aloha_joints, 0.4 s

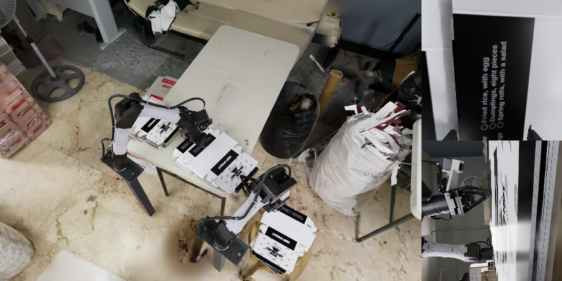R joints -18 132 56 -64 -83 -49, 283 -227 28, 23 97 -8, -3 -7 -100, 39. L joints -37 111 75 -38 4 -34, 326 51 33, 18 -23 -96, -7 -97 22, 51. Camera -232 -437 1178, 44 33 -83, 60 -80 -1
[-0.642, 1.937, 1.310, -0.665, 0.077, -0.600, 0.55, -0.321, 2.306, 0.976, -1.112, -1.445, -0.851, 0.43]

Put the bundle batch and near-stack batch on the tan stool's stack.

[-0.643, 1.942, 1.308, -0.664, 0.089, -0.599, 0.54, -0.321, 2.305, 0.978, -1.119, -1.439, -0.856, 0.37]
